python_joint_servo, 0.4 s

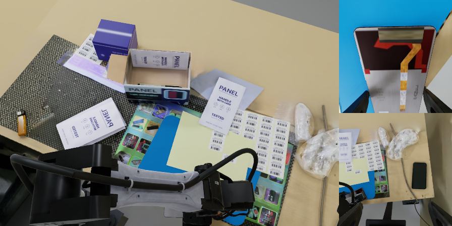R joints -13 77 99 -85 -6 -12, 273 -271 307, 47 1 -88, 2 -100 0, 92. L joints -58 103 62 -48 0 6, 168 -25 12, 1 0 -100, -89 -45 -2, 72. Camera 69 -6 780, 35 20 -92, 50 -87 0
right.servo_j([-0.224, 1.346, 1.731, -1.480, -0.107, -0.207])
right.gripper.move(0.092)
left.servo_j([-1.004, 1.806, 1.075, -0.843, -0.004, 0.110])
left.gripper.move(0.072)

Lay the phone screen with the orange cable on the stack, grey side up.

left.servo_j([-0.901, 1.632, 1.051, -0.987, 0.003, 0.135])
left.gripper.move(0.060)
